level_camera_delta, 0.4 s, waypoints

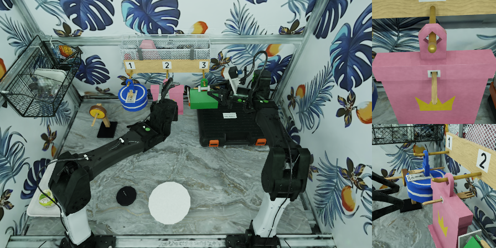R 101 555 613, -94 8 34, 34 -2 94, 35. L -85 610 602, -2 26 97, 100 3 1, 47. Camera 898, 0 78 63, 100 0 0

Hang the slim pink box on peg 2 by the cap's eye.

R500500499500500500501 L497480491503500496501
